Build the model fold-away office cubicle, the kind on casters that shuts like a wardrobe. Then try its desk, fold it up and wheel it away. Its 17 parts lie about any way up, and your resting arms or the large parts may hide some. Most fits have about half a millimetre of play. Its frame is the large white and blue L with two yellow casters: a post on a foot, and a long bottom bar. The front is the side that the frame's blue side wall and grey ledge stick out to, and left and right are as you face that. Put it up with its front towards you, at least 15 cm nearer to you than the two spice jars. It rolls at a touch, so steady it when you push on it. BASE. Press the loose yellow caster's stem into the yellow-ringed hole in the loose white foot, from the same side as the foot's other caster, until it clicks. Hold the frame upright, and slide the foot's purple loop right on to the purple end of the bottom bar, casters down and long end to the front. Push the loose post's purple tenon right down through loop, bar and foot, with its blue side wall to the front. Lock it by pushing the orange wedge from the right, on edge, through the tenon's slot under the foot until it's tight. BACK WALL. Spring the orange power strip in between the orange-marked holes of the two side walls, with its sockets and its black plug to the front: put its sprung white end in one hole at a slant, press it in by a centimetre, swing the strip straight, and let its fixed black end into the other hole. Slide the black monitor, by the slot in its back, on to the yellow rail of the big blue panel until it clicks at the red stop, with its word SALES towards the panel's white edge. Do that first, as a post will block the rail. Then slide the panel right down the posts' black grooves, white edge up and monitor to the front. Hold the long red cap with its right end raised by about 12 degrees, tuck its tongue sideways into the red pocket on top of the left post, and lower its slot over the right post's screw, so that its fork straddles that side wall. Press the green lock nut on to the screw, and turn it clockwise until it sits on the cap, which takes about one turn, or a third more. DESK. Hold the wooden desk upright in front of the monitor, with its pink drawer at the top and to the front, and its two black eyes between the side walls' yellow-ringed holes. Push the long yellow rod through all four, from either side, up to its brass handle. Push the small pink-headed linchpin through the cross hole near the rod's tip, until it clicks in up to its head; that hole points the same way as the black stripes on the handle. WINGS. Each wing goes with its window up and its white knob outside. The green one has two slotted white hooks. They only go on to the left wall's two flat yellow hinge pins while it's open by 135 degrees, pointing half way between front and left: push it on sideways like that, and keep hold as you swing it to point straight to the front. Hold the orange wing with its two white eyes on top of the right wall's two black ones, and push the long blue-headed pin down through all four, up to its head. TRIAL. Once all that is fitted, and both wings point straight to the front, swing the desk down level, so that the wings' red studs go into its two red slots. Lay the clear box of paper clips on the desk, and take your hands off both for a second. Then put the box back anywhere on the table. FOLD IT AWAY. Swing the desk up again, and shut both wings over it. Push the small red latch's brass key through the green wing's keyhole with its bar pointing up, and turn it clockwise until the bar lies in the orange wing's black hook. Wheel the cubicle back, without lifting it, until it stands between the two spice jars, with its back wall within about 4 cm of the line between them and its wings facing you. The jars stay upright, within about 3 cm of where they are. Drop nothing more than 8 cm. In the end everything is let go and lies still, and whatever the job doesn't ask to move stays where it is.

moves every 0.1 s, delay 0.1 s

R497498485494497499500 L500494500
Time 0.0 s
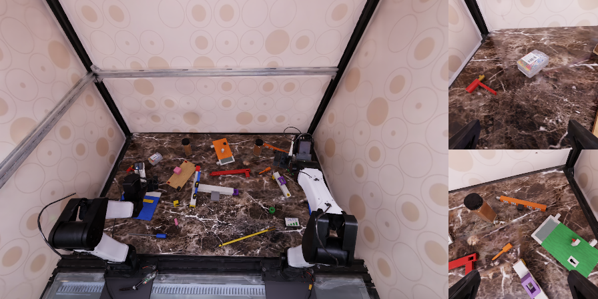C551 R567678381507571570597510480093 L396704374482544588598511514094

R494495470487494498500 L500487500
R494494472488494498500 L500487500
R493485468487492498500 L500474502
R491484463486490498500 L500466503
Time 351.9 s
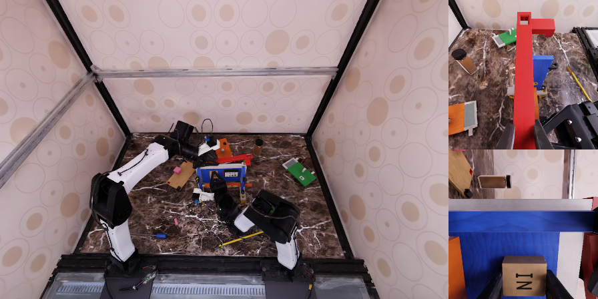C551 R483684363470499595501400500042 L488664365584554502503498400020

L498498497
L499498498
L499499499
hold
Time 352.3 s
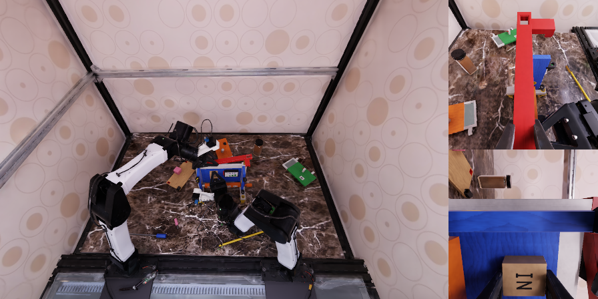C551 R483684363470499595501400500042 L488664365584554502503499400020

hold
hold
hold
L498499500
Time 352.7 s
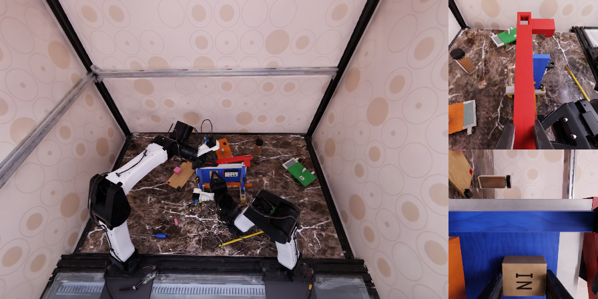C551 R483684363470499595501400500042 L488664364584554501503498400020

L497499500
L496499500
L496500500
L496501499
L496502499
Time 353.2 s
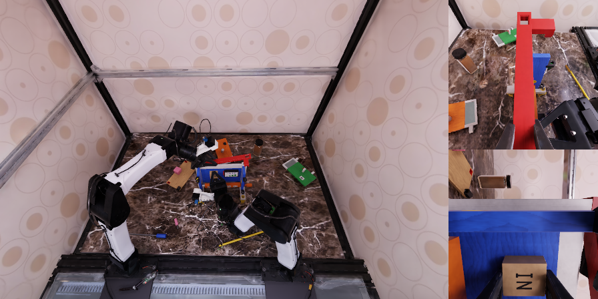C551 R483684363470499595501400500042 L486664365584554502503499400020

L497501499
hold
hold
hold
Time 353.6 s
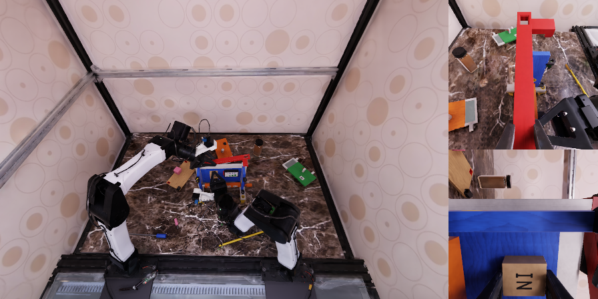C551 R483684363470499595501400500042 L485664365584554502503499400020

hold
L499500500
L497501500500499501490
L496501500
L496501500
L497501500
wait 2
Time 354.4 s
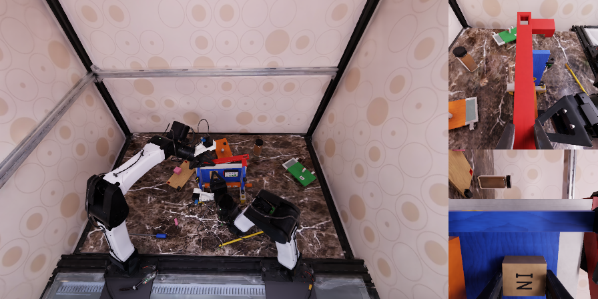C551 R483684363470499595501400500042 L485664365584554502503499400020

hold
L499502500499499503490
L499504501498499506490
L499505501498499508490
L500506501498499509490
R501500502 L500500500500500500490
R502501502 L500500500500500500490
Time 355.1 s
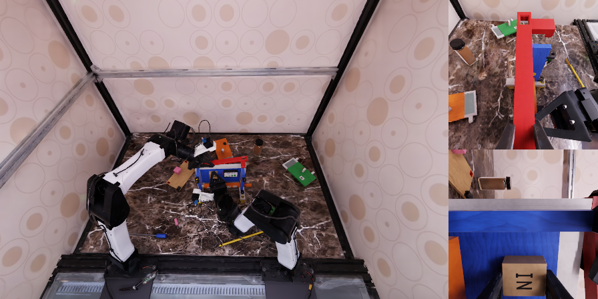C551 R483684362469499595501400500042 L483665364581559502504497400020

R502501502
R502501502 L502500499
R502501502 L502499499
R502501502 L503501499499500501490
R502501502 L503502499499500503490
R502501502 L503503499499500504490
R502500502 L503503500499500505490
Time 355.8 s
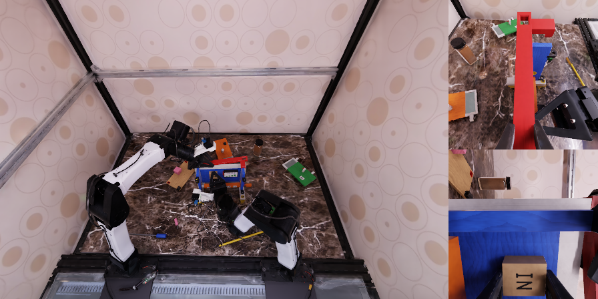C551 R483684362469499595501400500042 L483666364580560503505498400020

R502501502 L503504500499500506490
R502501502 L504504501499500507490
R502501502 L504505501499500507490
R502501502 L504505501499500507490
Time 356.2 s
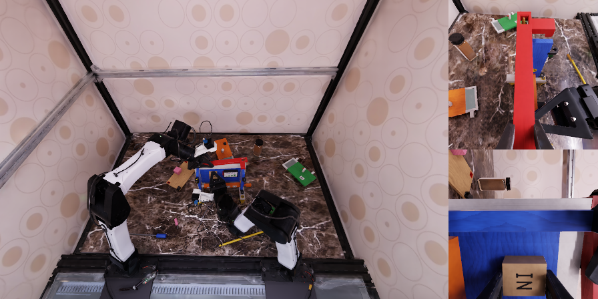C551 R482684362469499595502400500042 L483666364577564503505498400020

R502501502 L504504501499500505490
R502501502 L504503501499500503490
R502501502 L504502501
R502501502 L504502501
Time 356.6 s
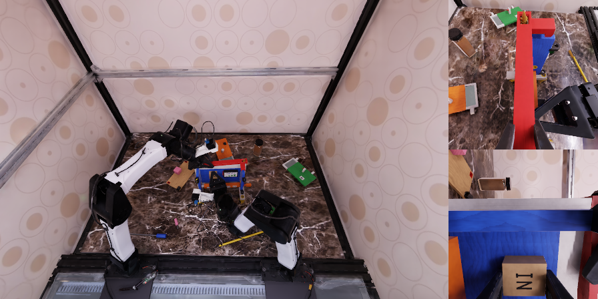C551 R482684362469499595502400500042 L483667364575566503505498400020

R502501502 L504502501
R502501502 L504501501
R502501502 L504501501
R502501502 L503501501
